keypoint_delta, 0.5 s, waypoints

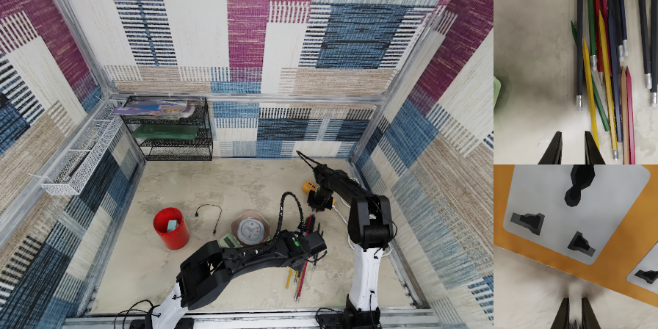R 335 859 509, 1 100 2, 93 0 -36, 12. L 177 807 283, 15 94 31, 87 3 -49, 20. Camera 872, 2 74 67, 100 -2 0

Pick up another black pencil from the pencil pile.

R500500500504500498496500502 L508502503508499499499500503
